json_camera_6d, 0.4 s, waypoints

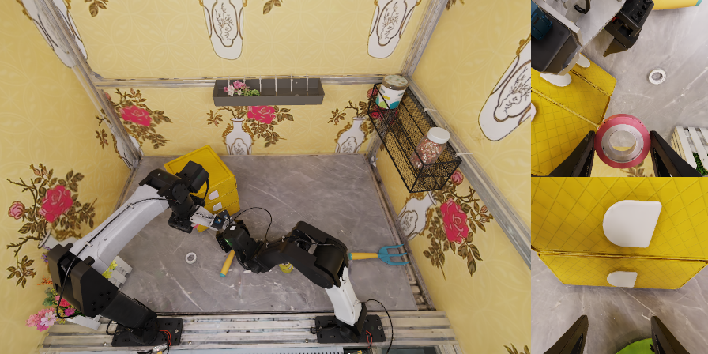R -147 189 931, -50 -27 82, 82 -47 34, 59. L -234 138 793, -5 48 88, -33 82 -47, 53. Camera 885, -2 -65 -76
{"right": {"position": [-0.147, 0.189, 0.931], "rotation": [-0.291, -0.842, -0.455, 0.815, -0.467, 0.343], "gripper": 0.059}, "left": {"position": [-0.234, 0.138, 0.793], "rotation": [0.944, 0.308, -0.118, -0.326, 0.822, -0.468], "gripper": 0.053}}

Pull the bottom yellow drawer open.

{"right": {"position": [-0.150, 0.182, 0.929], "rotation": [-0.245, -0.846, -0.473, 0.820, -0.441, 0.364], "gripper": 0.059}, "left": {"position": [-0.273, 0.161, 0.803], "rotation": [0.873, 0.468, -0.134, -0.477, 0.767, -0.428], "gripper": 0.049}}
